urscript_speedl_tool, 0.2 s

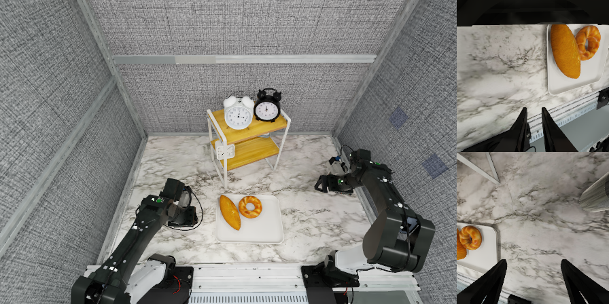R 409 749 424, -26 92 29, 96 26 4, 81. L -138 771 294, 36 92 16, 93 -35 -9, 24. Camera 880, 0 77 64, 100 0 0

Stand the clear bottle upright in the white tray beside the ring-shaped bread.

speedl(in_tool([0.192, 0.180, -0.058, -0.92, 0.19, 0.58]), a=5) # right
rq_move(5) # right
speedl(in_tool([0.074, -0.104, -0.132, 0.86, 0.73, 0.09]), a=5) # left
rq_move(187) # left
